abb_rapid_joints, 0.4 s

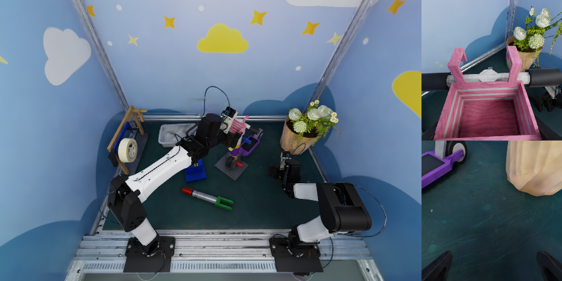R joints 0 87 24 28 9 1, 367 -328 57, 81 -15 -56, -13 -99 7, 93. L joints -43 94 88 -16 -1 -1, 377 -39 337, 71 -61 -35, -66 -75 0, 82. Camera -142 54 870, 65 0 -76, 0 -100 0
T_ROB_R: MoveAbsJ [0.3,87.0,24.0,27.8,8.7,1.1], vmax, fine, tool0;
T_ROB_R: g_MoveTo 93.4;
T_ROB_L: MoveAbsJ [-42.7,93.6,88.5,-16.1,-1.3,-1.0], vmax, fine, tool0;
T_ROB_L: g_MoveTo 81.8;

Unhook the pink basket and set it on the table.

T_ROB_L: MoveAbsJ [-37.2,90.2,85.1,-16.2,2.5,0.5], vmax, fine, tool0;
T_ROB_L: g_MoveTo 75.4;
